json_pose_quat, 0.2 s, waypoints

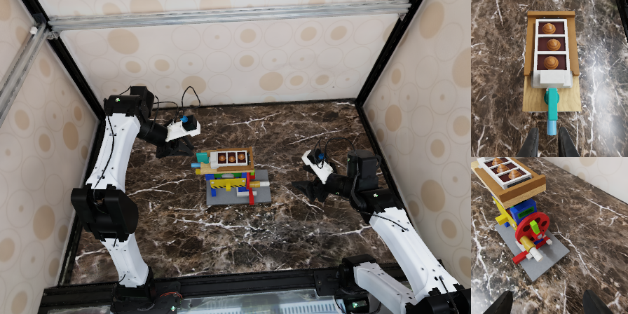R 272 -178 200, 56 65 -51, 75 -66 0, 61. L 355 150 253, -2 -69 -72, -100 2 0, 19. Camera -113 46 927, 54 -4 -84, -7 -100 0
{"right": {"position": [0.272, -0.178, 0.200], "rotation": [0.205, -0.793, -0.360, -0.448], "gripper": 0.061}, "left": {"position": [0.355, 0.150, 0.253], "rotation": [0.268, 0.648, -0.663, 0.262], "gripper": 0.019}}

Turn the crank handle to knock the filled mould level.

{"right": {"gripper": 0.062}, "left": {"position": [0.348, 0.154, 0.260], "rotation": [0.272, 0.642, -0.668, 0.261]}}
